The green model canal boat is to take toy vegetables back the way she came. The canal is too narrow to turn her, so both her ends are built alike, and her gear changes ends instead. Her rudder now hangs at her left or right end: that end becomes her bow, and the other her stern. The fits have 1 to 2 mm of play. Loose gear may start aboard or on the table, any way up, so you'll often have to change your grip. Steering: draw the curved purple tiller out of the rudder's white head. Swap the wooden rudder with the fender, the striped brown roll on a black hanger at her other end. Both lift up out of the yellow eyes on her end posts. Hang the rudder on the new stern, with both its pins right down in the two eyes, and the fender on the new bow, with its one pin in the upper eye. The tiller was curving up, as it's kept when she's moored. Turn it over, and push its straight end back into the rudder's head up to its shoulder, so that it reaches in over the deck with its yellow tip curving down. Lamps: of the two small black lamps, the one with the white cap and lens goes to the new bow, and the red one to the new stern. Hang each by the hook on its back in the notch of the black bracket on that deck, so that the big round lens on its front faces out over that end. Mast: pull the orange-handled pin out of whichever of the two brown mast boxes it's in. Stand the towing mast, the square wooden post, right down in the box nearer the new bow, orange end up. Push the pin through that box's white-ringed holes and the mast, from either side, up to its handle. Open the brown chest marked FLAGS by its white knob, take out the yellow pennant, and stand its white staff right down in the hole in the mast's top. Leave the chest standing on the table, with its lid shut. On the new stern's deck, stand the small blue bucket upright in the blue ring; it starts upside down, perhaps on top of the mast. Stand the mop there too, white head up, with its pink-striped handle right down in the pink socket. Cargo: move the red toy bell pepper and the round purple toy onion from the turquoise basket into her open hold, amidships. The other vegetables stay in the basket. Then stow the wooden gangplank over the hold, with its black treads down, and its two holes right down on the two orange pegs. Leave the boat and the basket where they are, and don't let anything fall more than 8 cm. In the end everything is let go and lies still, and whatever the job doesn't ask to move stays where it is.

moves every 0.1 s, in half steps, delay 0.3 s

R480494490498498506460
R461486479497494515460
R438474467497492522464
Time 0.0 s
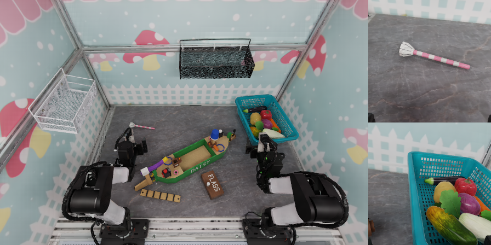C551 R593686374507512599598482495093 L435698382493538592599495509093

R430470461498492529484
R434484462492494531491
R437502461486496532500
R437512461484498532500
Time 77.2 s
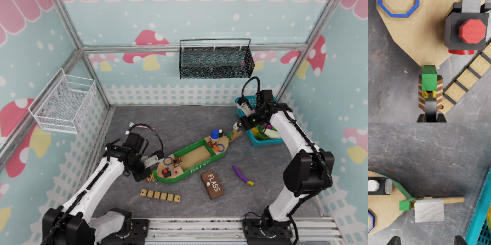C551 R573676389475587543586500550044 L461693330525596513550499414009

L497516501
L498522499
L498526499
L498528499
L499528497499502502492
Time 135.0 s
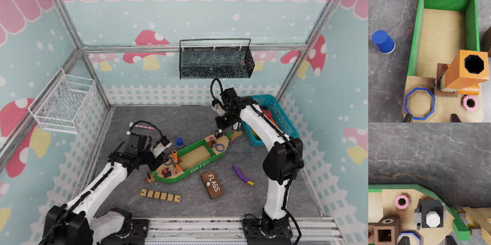C551 R548681390486594530587497550030 L480686347560570539556498417030

R507530471482500498500
R507530471482500498500
R507524471483500496500
R507522471485500497500
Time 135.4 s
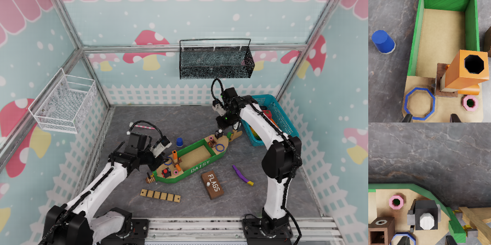C551 R549683391486595529586497550030 L480686347560570539556498417030

R509522472485500497500
R509522472485500497500
R509522472485500497500
R509522472485500497500
R507518474485500497500
R506514480489500498500
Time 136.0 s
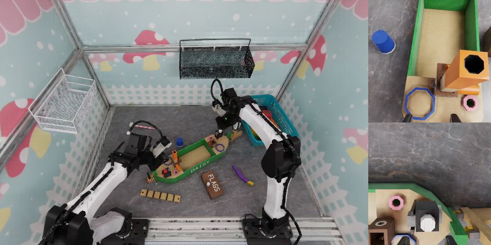C551 R549683390486595528586498550030 L480686347560570539556498417030

R503508488494500498500
R502502494
hold
hold
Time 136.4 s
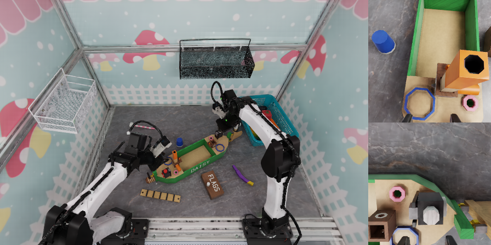C551 R550686387487597522586500551030 L480686347560570539556498417030

R499496502
R499496502
hold
R499496502
R501496503
R501496503
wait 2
R499510504501500503538
R497524508499500504538
R497536512498500506519
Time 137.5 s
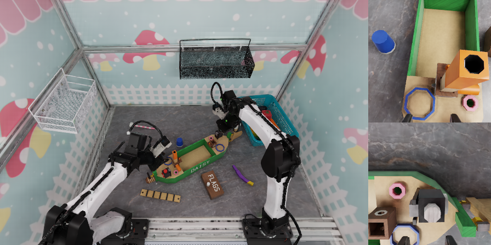C551 R550686387488597521586500551030 L480686347560570539556498417030

R495542516500500507500
R491544518500498507500
R489544517
R486538517
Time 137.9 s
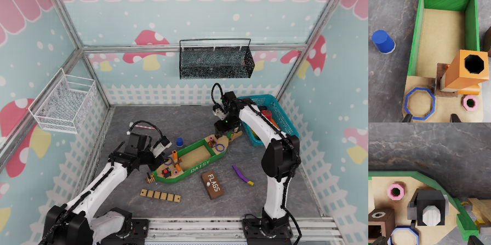C551 R550689387486597520587502550067 L480686347560570539556498417030

R490528512
R491524511
R492524509
R492528509
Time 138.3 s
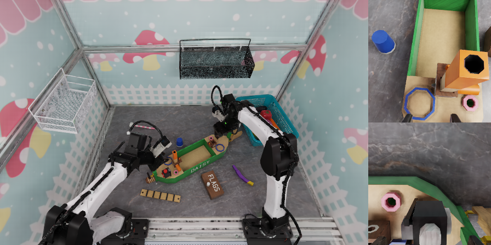C551 R549694389484597520586504550067 L480686347560570539556498417030

R492532509
R490532508
R491524506
R492518505
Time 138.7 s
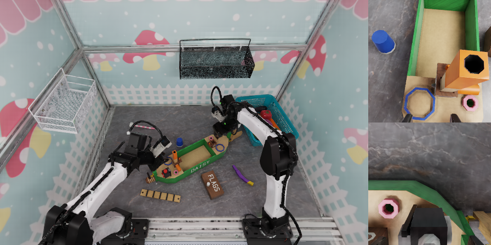C551 R549696389484597520586504550067 L480686347560570539556498417030

R495514504
R495514504
R496514502
R494514501
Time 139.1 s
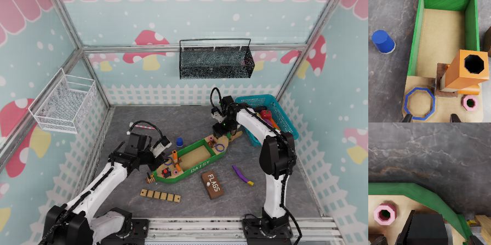C551 R549698390484597520586504550067 L480686347560570539556498417030

R497512501
R497508501
hold
hold
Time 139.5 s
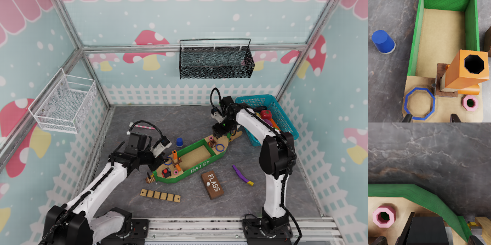C551 R549699390484597520586504550067 L480686347560570539556498417030

hold
R500500500500500500460
R500500500500500500460
R500500500500500500460
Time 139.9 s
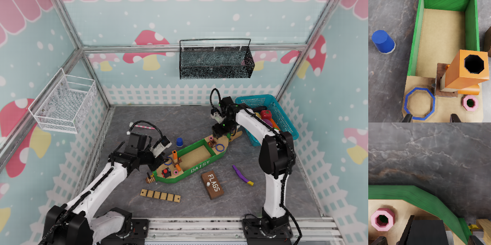C551 R548699390483596520586504550067 L480686347560570539556498417030

R504500501502502497460
R504500501502502497460
R504500501501502498460
R503500502
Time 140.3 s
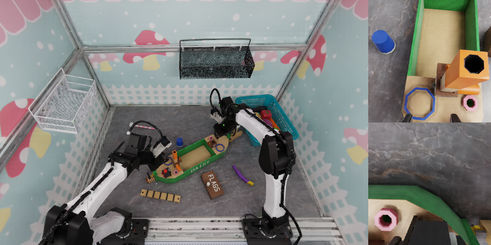C551 R548699390482596520586506551043 L480686347560570539556498417030

R503500502
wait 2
R502488501
R500478500
R500468500
R500458500
R502450501
R502446504
R508448505
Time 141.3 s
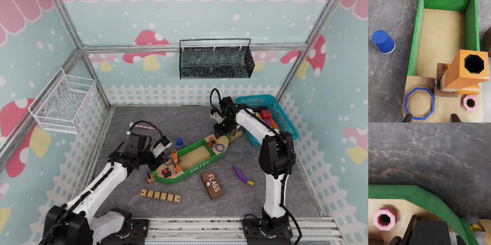C551 R548699390483597520586505551043 L480686347560570539556498417030

R510452507
R512448503498496503490
R518440502498492503490
R507446486496482502490
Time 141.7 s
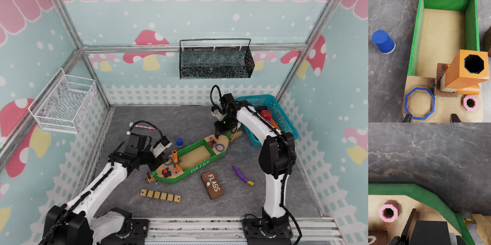C551 R549694391484596521586503550043 L480686347560570539556498417030

R492454464493472503490
R478464445492462502490
R469456437495456504490
R459448431498450506490
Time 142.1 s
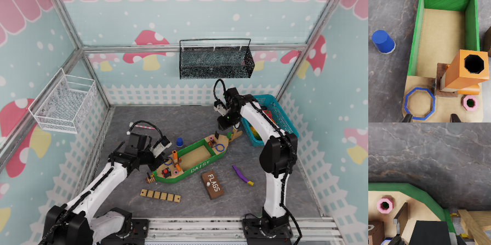C551 R552687392485596521585502553043 L480686347560570539556498417030

R454442420499444509490
R452444412499440509490
R453452407499438509490
R452466405499436509490
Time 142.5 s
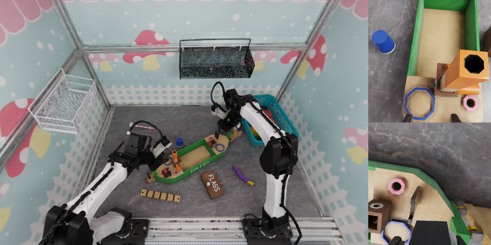C551 R549686385483597515573502569043 L480686347560570539556498417030

R450474405499434509490
R450480408499434509490
R451484411499434509490
R451486411501436510490
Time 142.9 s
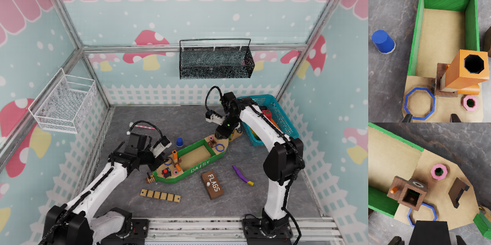C551 R544684376479597510554503584043 L480686347560570539556498417030

R451488413501436510490
R450488415501436513490
R451488418501436513490
R452492416500436512490
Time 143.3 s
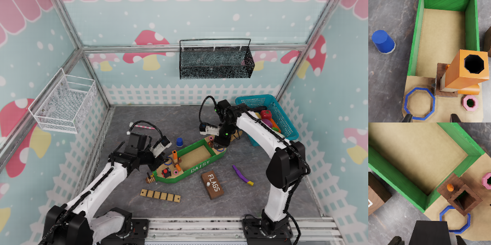C551 R538687362479598500523505597043 L480686347560570539556498417030

R453492415500436512490
R453492415500436512490
R456492414497438512490
R457490415497438512490
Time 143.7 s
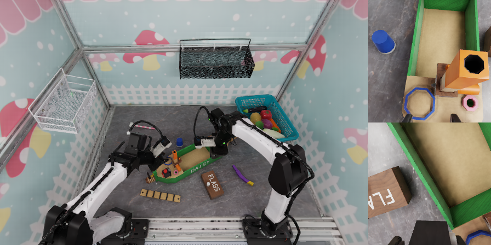C551 R532690351479598493492505600043 L480686347560570539556498417030

R459492413497438512490
R461496410496438509490
R461500410496438509490
R461506413495438508490
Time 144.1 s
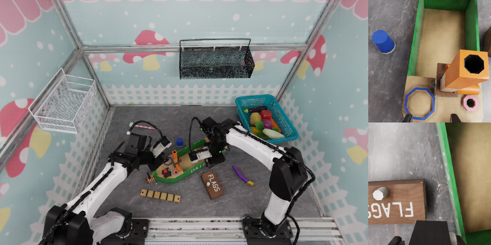C551 R526693342481597489467504594043 L480686347560570539556498417030

R463512414495440508490
R465520415495442508490
R466530416493442507490
R468534422491446506490
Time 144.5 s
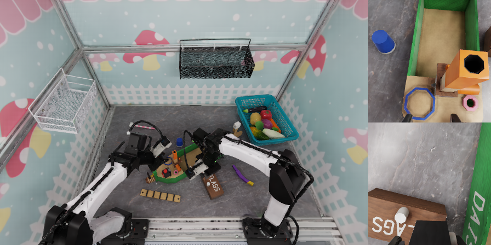C551 R519698329485598483437504577043 L480686347560570539556498417030

R469538427492448505490
R474544430491454503490
R479544434490458501490
R486526452490470501490
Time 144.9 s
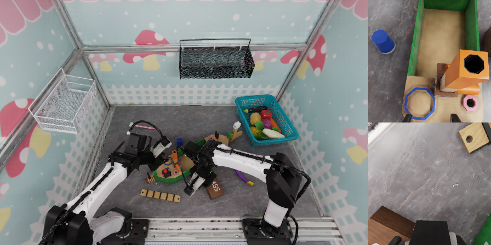C551 R514704318489597481418502557043 L480686347560570539556498417030

R487522461490476501490
R491522466490480501490
R495524463491482499490
R499526466489486498490
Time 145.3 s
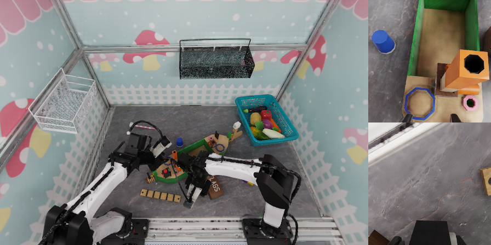C551 R511711312492597479410502543043 L480686347560570539556498417030

R501520472489490498490
R503518478489494498490
R503516478489496498490
R503510478489496498490
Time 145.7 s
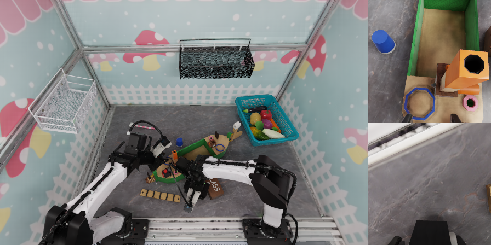C551 R510715310493597479407501538043 L480686347560570539556498417030

R503510478489496498490
R503512478489496498490
R505512477488496497490
R505508477489496495490
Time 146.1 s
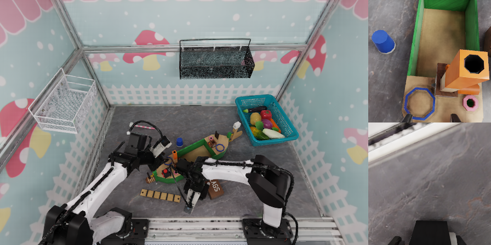C551 R510718310492598479407500537043 L480686347560570539556498417030

R505504477489496495490
R505504477489496495490
R505504477489496495490
R505504477489496495490
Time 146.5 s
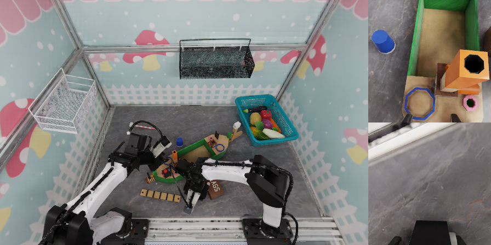C551 R510719310492598479407500537043 L480686347560570539556498417030

R505504477489496495490
R505504477489498495490
R505504477489498495490
R505504477489498495490
R505504477489498495490
R505504477491498496490
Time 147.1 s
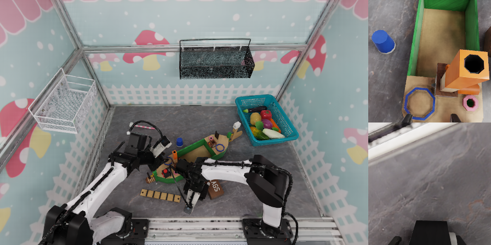C551 R510719310492597479407501537042 L480686347560570539556498417030

R505504477489498498490
R505504477489498498490
R504502486494498498516 L500500500500498500537
R502502497498500499516 L500500500500498500537
R503502499501500498515 L500500500500498500519
R502494508
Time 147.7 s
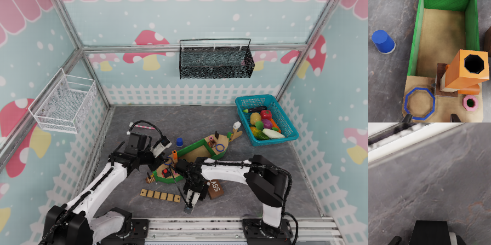C551 R509719310492597477407501536043 L480686347560570539556498417048

R500486512506502502500
R498486513505502503500
R500470522508502503500 L502494487494496501500
R500454529508504503500 L506488473489490502500
